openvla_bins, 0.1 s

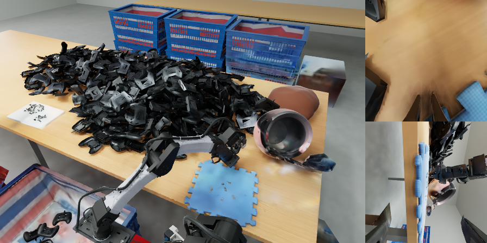R 68 390 869, 31 -51 81, -1 -85 -53, 92. L 244 195 1129, 49 45 75, 56 50 -66, 12. Camera 855, 0 -80 -60

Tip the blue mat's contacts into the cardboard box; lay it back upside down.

128 128 128 128 128 128 255 128 128 128 128 128 128 32
